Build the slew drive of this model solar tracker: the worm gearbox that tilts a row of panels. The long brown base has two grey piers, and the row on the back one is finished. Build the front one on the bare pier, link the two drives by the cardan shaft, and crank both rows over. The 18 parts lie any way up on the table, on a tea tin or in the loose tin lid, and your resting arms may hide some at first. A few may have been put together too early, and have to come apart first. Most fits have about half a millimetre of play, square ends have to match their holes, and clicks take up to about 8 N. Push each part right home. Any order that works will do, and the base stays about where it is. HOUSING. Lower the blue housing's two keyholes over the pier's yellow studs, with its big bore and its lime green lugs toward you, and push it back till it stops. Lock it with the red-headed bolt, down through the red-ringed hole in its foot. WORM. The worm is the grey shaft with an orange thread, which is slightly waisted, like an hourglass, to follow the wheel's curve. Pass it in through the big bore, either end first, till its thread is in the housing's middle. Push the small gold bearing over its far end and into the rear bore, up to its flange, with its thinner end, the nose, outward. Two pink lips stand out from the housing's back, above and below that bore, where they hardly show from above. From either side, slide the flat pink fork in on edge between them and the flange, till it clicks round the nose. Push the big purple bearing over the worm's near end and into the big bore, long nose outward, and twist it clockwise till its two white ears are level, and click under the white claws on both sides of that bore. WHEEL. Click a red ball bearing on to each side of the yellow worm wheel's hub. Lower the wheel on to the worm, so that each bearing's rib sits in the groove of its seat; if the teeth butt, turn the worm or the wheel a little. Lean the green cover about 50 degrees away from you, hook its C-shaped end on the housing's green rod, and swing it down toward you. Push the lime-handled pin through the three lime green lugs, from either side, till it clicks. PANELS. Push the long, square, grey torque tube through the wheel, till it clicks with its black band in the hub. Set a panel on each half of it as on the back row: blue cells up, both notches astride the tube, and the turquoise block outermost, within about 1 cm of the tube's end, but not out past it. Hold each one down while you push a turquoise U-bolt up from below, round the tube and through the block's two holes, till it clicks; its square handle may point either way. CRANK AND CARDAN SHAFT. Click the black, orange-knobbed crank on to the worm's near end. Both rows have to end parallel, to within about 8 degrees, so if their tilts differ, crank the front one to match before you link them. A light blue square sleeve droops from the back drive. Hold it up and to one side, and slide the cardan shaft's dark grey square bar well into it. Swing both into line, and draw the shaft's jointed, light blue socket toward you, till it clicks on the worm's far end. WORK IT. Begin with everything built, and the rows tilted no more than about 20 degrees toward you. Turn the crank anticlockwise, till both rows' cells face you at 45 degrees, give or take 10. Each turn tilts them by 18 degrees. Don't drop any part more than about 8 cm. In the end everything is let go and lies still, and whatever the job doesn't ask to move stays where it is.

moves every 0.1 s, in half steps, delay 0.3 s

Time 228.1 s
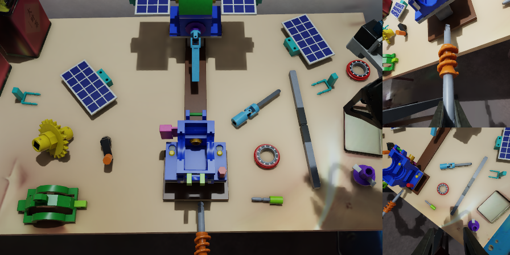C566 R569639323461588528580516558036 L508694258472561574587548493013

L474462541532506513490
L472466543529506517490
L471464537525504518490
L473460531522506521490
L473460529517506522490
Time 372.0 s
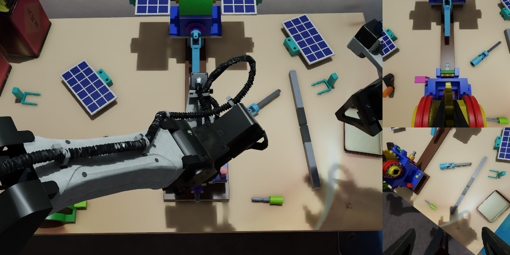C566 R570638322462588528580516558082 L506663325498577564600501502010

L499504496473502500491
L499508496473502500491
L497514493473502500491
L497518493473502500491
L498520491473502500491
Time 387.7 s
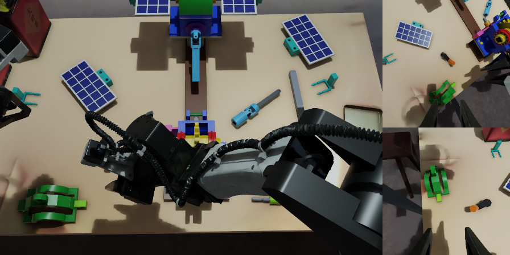C566 R462674301424565508513503599040 L433638320537588529582484445028

R421500488508484527500
R420498490508484527500
R413500493508484528500
R427500489507486524500
R435494487507488522500
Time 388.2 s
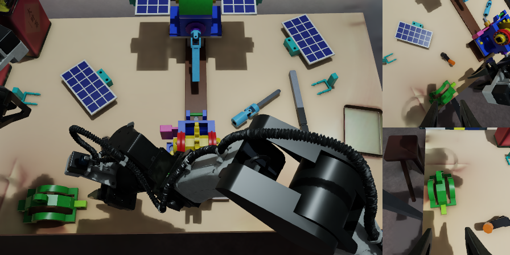C566 R451682299420560503506503600040 L433638320537588529582484445028

R441486491507490522500
R442482493508490520500
R450482495506492520500
R454484496506492518500
R458486495504492517500
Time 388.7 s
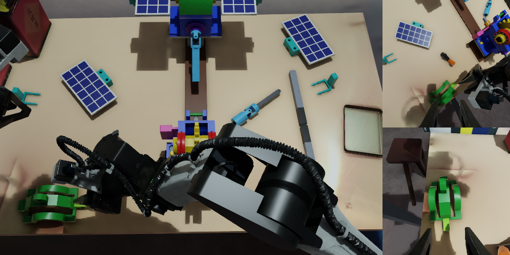C566 R442688297418557500501503600040 L433638320537588529582484445028

R456486494504492517500
R457484492504492517500
R461482493507494516500
R465478492505494515500
R470476495505494515500
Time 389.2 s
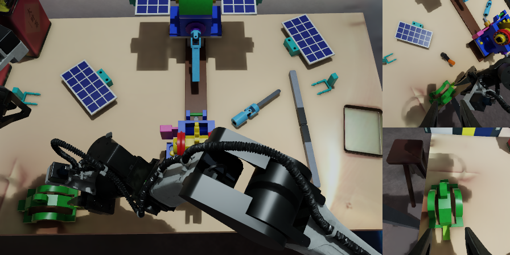C566 R439690297417556499500502600040 L433638320537588529582484445028

R472476498505496515500
R474478498505496515500
R474478498505496515500
R476478497505496513500
R482482498504496511500
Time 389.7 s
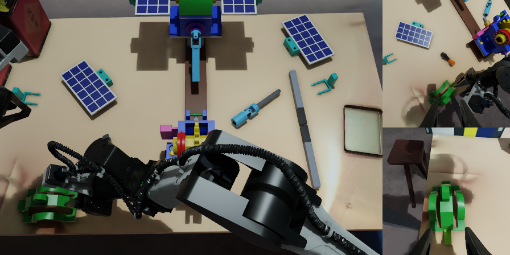C566 R437691297416555498499502600040 L433638320537588529582484445028

R488486497503498507500
R496494501
hold
hold
R502504500
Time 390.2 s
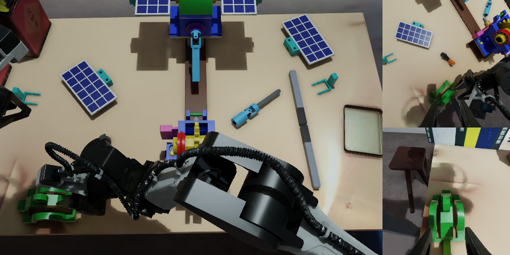C566 R434688296413550498497499600040 L433638320537588529582484445028

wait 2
R494506499
R488510499
R482512500498500500500
R480516498
R482516498
R482518496
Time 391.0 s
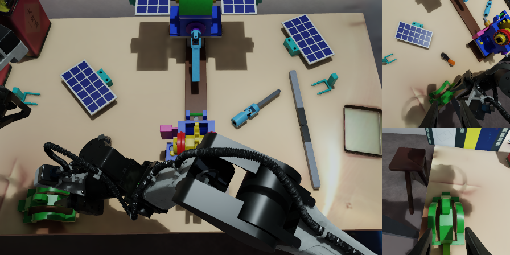C566 R432688296413548498497499600040 L433638320537588529582484445028

R484520496495500495500
R486524497495502493500
R488526497495502493500
R488526497495502493500
R490526498495502493500
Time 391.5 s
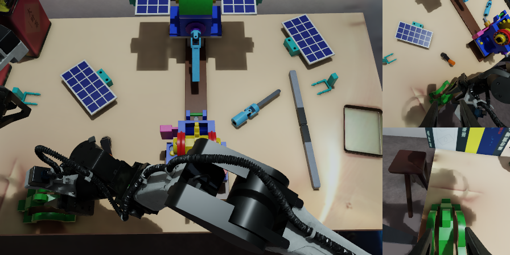C566 R427689296411546497496498600040 L433638320537588529582484445028

R490524500496504491500
R496522499496504491500
R496520501496504491500
R496522501498504491500
R493524503498504491500
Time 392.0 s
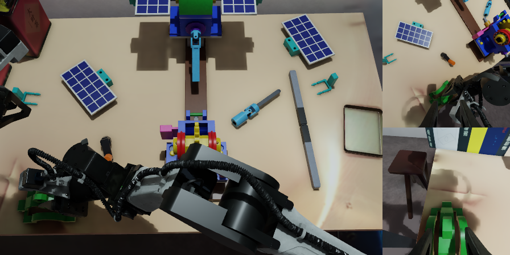C566 R423691296411546496495498600040 L433638320537588529582484445028

R500522502498504491500
R503520503498506491500
R507516504498506491500
R507514506497506493500
R507514506497506493500
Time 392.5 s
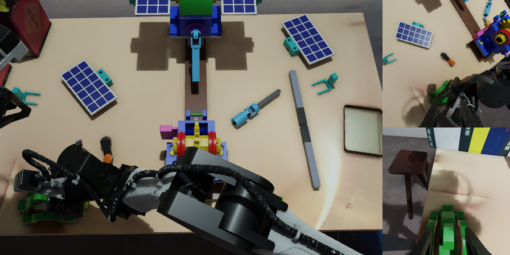C566 R421693295411546495494499600040 L433638320537588529582484445028

R507514506497506493500
R507514504497506493500
R505512503499504494500
R503508503
R502504502
hold
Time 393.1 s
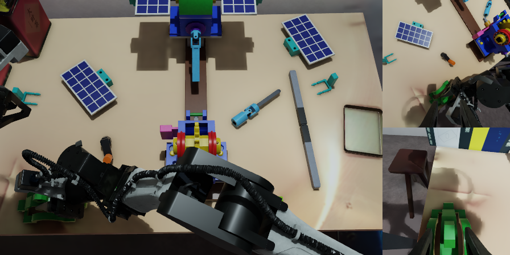C566 R422694295412548495495500600040 L433638320537588529582484445028

hold
R498498500500500502460
R498498500500500502460
R498498500500500502484
R498498500500500502490
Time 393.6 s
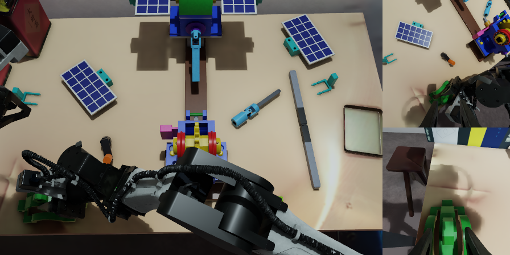C566 R422695296413550497496501600029 L433638320537588529582484445028

R498498500500500502489
R498498500500500502489
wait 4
R498482500
R498468500
R502446500
R504422501
R530400513498500500490
R550380526496500499490
R564372535495502503490
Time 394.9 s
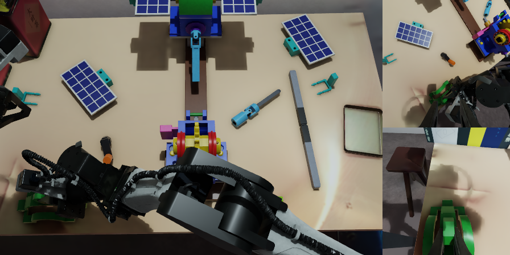C566 R422695296413550497497501600012 L433638320537588529582484445028

R568372542496502507490
R573386541494500509490
R577402532492500506490
R578408520492498508490
R579406514492496508490
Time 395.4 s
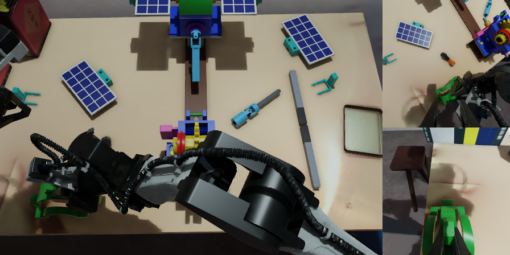C566 R433684298416554497500505600012 L433638320537588529582484445028

R577400524490502508490
R574398535488508506490
R570404536487512503490
R562414545482520496490
R556424552480528489490
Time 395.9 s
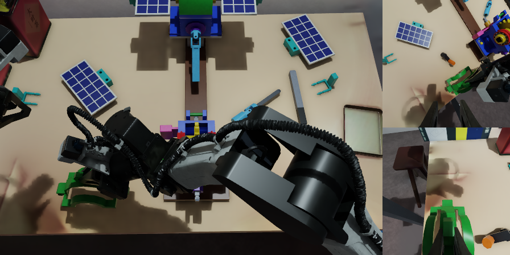C566 R449677303417556498505511599012 L433638320537588529582484445028

R544432561479534485490
R534430575480540481490
R523418587486546482490
R523414589488548481490
R530420585489550477490
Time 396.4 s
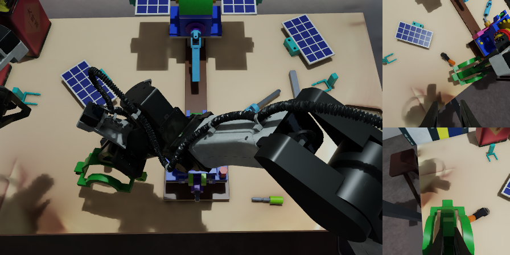C566 R458670312421561504521521595012 L433638320537588529582484445028

R535424582487552475490
R546432576487554475490
R556444568486554472490
R573462558483554467490
R583472552481556465490
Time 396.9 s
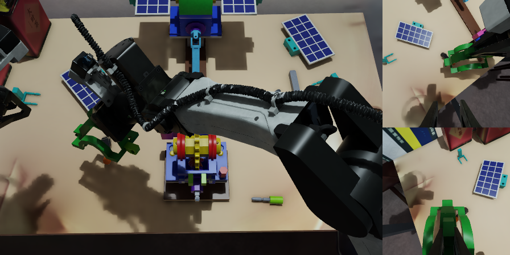C566 R456657328430569520548524585012 L433638320537588529582484445028

R594480540481556465490
R604484532479556465490
R613484517477554464490
R619480510477554466490
R626484496475552466490
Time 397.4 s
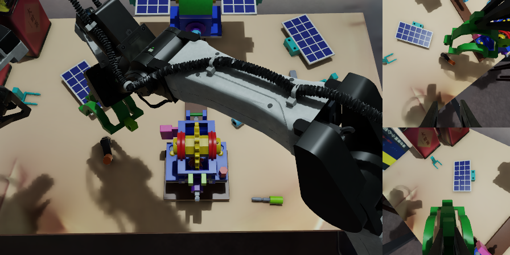C566 R462646338448578533573522564012 L433638320537588529582484445028

R633486483475552468490
R634488469473550467490
R632480462474546471490
R606468469482534480490
R601458470486530482490
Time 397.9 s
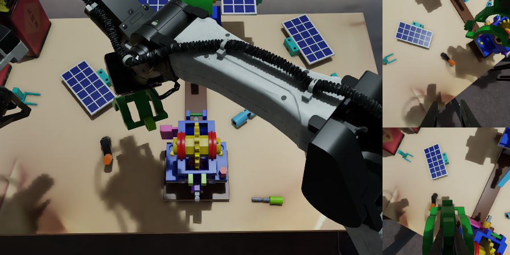C566 R477646338471590533591515538012 L433638320537588529582484445028

R597454469487528483490
R589456471491524486490
R588462473491522484490
R586466474491520484490
R579464477491518486490
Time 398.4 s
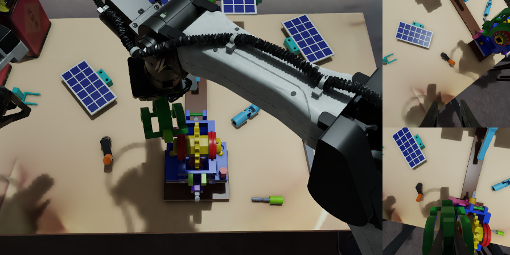C566 R488647334486596525598510519012 L433638320537588529582484445028

R576468482493516486490
R573470484495514487490
R569470487495512487490
R569472487495512487490
R568470489495510487490
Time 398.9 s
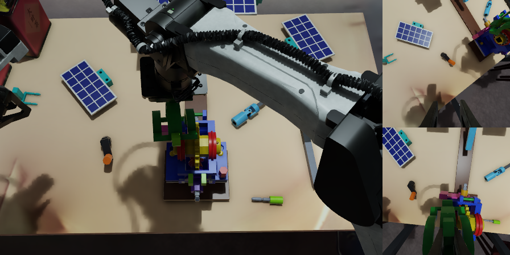C566 R493648332492597522599507510012 L433638320537588529582484445028

R573474488495512487490
R573474488495510487490
R571476487495508485490
R569474485493506484490
R569474485493504484490
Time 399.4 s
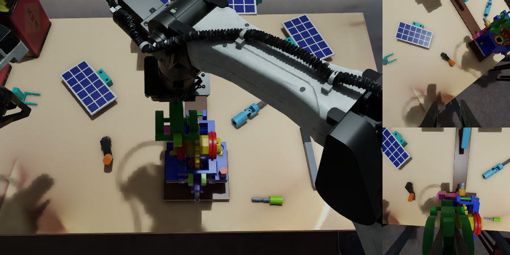C566 R495648333493597522600507505012 L433638320537588529582484445028

R569474485493504484490
R569474483493504484490
R566476482493504484490
R561482483494502482490
R555490484494502480490
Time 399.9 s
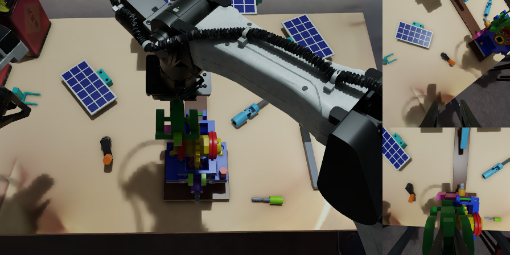C566 R495648333492597521600508503012 L433638320537588529582484445028

R518498484496498491490
R486502482498494500490
R476502486499494506490
R473498492501496506490
R479498495501496506490
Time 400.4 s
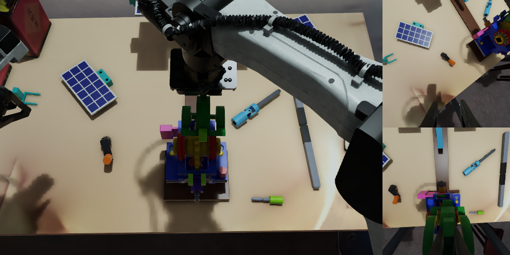C566 R507645333503598519600498499012 L433638320537588529582484445028

R482498500501498506490
R484498500501500506490
R485498501501500506490
R487498501499500506490
R489498502
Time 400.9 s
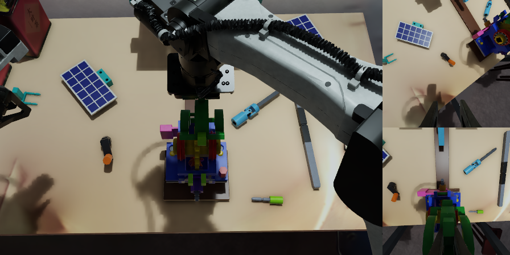C566 R506645332503598519600497501012 L433638320537588529582484445028

R491498502
R493498503
R496500501
hold
hold
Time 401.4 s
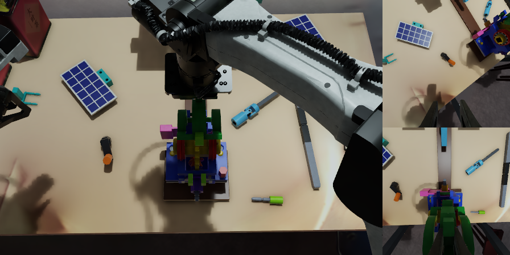C566 R505645331501598520600499501012 L433638320537588529582484445028

R502504502
R503504503
R503504503
R503504503
R503504503
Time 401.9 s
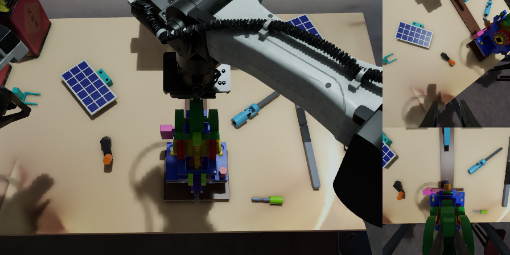C566 R504645331499598519600501502012 L433638320537588529582484445028

R503504503
R504504501
R503508503
R501512506
R500514508
R500516508
R500518508
R500520508
R501518506
R501516506
R501516506
R501516506
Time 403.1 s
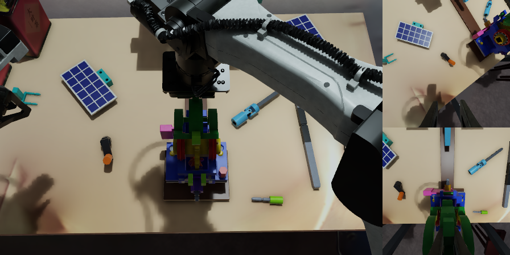C566 R504645332499598519600501502012 L433638320537588529582484445028

R503516507
R503514507
R503512507
R503508505
R503502505
R503498505
R503498505
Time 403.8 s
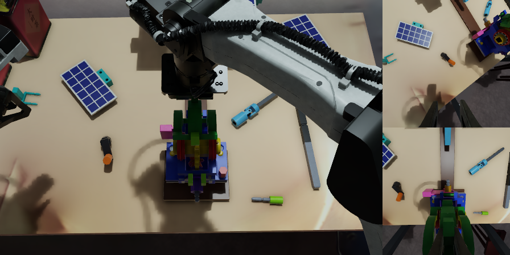C566 R503647332500598518600500501012 L433638320537588529582484445028

R503500505
R503500505
R501502504
R501502504
R501504504
R499506504
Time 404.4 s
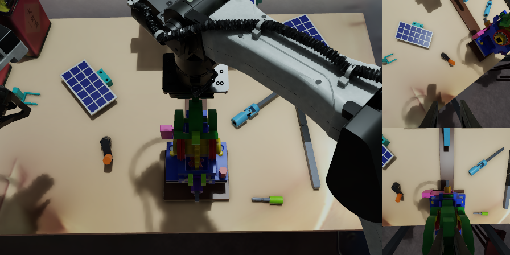C566 R504648333500598518600500501012 L433638320537588529582484445028

R499506504
R499504504
R499502504
R499502504
R497502503
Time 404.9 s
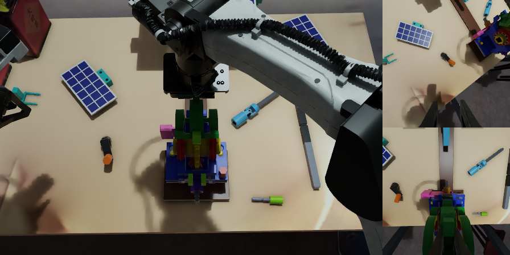C566 R504648333500598518600499501012 L433638320537588529582484445028

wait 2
R501502504
R502504509
R502506509
R501506506
R499502504
hold
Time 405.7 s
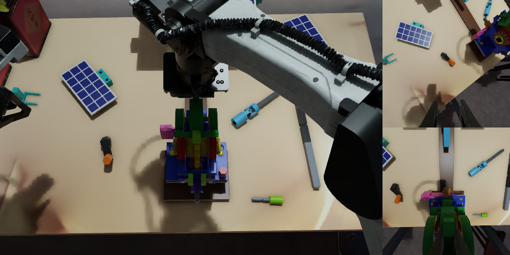C566 R504649334500598518600499501012 L433638320537588529582484445028

R500502500
R502502500
hold
R502504500
hold
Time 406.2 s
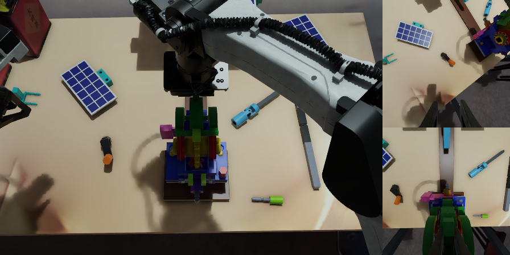C566 R504649335500598519600500501012 L433638320537588529582484445028

R500504500
R502504500
R502506500
R502504500
R500504500
R500504500
R500506502
R502506502
R501508504
R504510509502500498490
R505510513503502497490
R507510514
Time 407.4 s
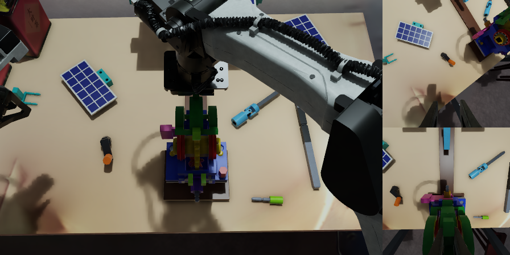C566 R504650336500598519600500501012 L433638320537588529582484445028

R505510513
R505510513
R504508509
R502504502500500498490
R500502498498500500490
R499500494
R499500496
R499502496
R499502496
R499502496
R499500496
R499502496
R499500496
R499500496
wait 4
R499502487514500501490
R499502475531500501490
R506504466543502500490
R504506466551502499490
R503510468551504501490
R503510468551504501490
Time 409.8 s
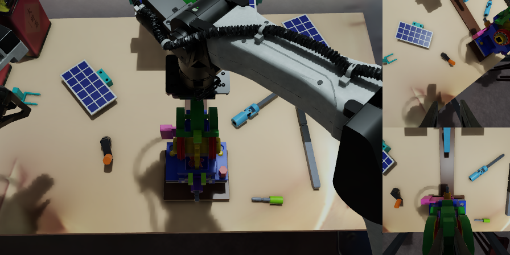C566 R504650334499596526600501502012 L433638320537588529582484445028

R503512468551504501490
R503516468551504501490
R504516472549504503490
R506516475546504504490
R507514479536504504490
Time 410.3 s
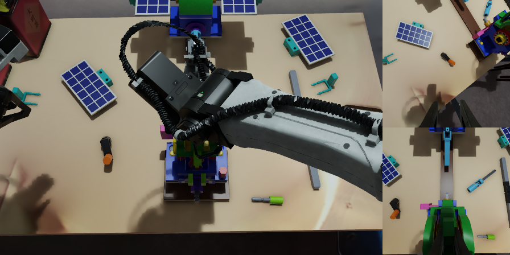C566 R504652327499583557600499502012 L433638320537588529582484445028

R508512483530504505490
R509510488520502504490
R508506492513502505490
R508504494509502504490
R506504493507500506490
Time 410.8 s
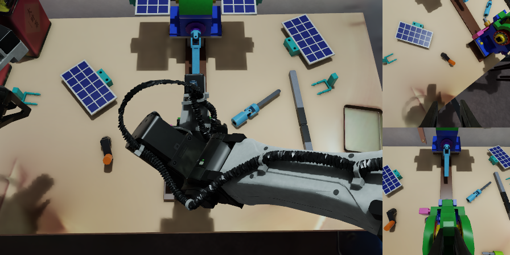C566 R504655322500565576600498502012 L433638320537588529582484445028

R507504495507500504490
R507504495505500503490
R505502495505500503490
R505504495505500503490
R505504495505500503490
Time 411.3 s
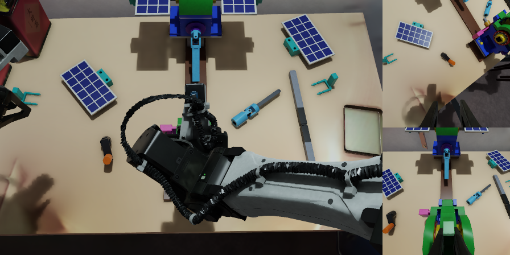C566 R504656321500561579600498502012 L433638320537588529582484445028

R507504495507502504490
R507504495507502504490
R508506494509502504490
R508506494512502503490
R508508492516502502490
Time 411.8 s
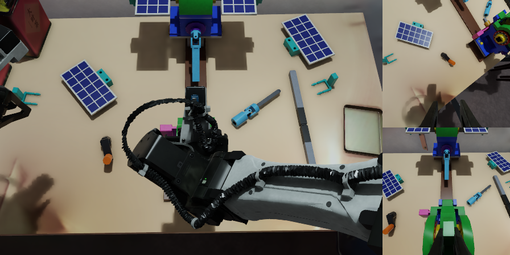C566 R504656321500559580600499501012 L433638320537588529582484445028

R508508492516502502490
R508508492516502502490
R508508494514502501490
R507508495512502501490
R507506495512500501490
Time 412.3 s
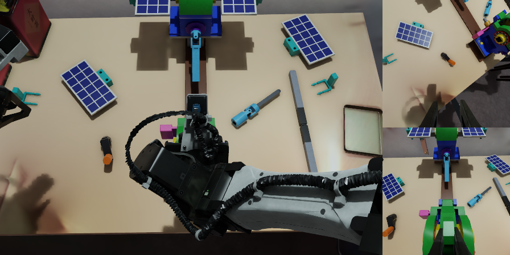C566 R504657319499554584600500501012 L433638320537588529582484445028

R507506495512500501490
R507504497510500500490
R506504499506502499490
R506504499
R506504501
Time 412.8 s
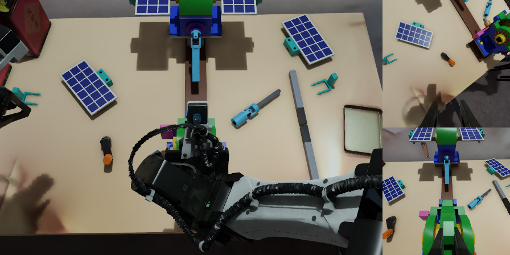C566 R504658318499549587600500501012 L433638320537588529582484445028

R508504502
R508504502
R506504501
R506504501
R506504501
R508504502
R506504501
R506504501
R506504499
R504502501502500500520
R503498503500500500520
R504498501500500500516
R502494498
R502490492
R501488488
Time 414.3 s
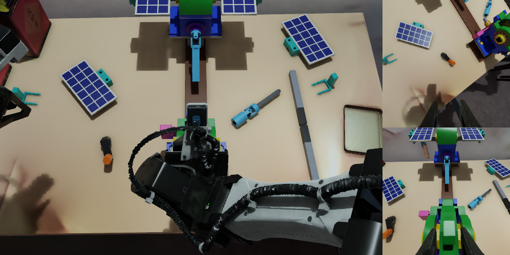C566 R504658318499549587600500501030 L433638320537588529582484445028

R502484484
R504482480
R505478479
R505474479
R507468479
R507462479503504503500
R507456479505504505500
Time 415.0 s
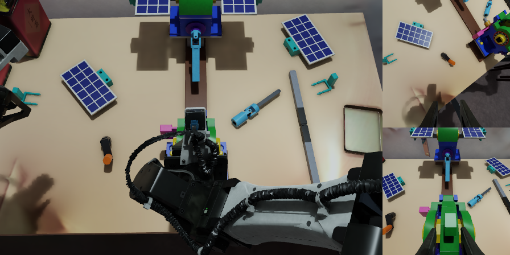C566 R504659316499550586600498503030 L433638320537588529582484445028

R506450481507506506500
R506442481507504506500
R507438479505504503500
R507430485504502499500
R509428490503502495500
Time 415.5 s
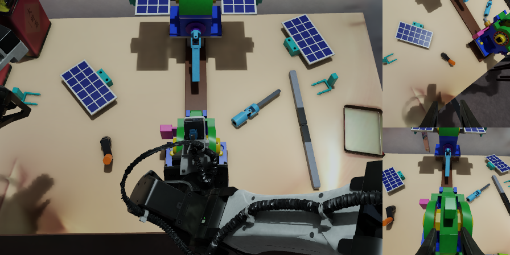C566 R504660312499553585600497504030 L433638320537588529582484445028

R514430493502500492500
R516434493500498490500
R518436494499496487500
R515438495497496487500
R517440496495494485500
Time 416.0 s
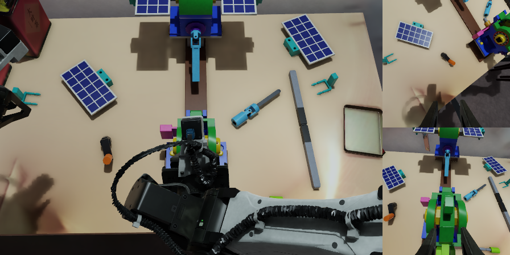C566 R504654309500554584600493505030 L433638320537588529582484445028

R517444496495492487500
R520446494493492486500
R520446492491490486500
R524442495487490483500
R531442497486488480500
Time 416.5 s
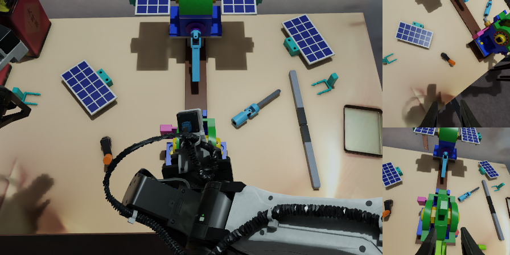C566 R506649308502556583598484508030 L433638320537588529582484445028

R542446497483486474500
R548450495480484471500
R553460492475480466500
R556468490471478465500
R558480489469474464500
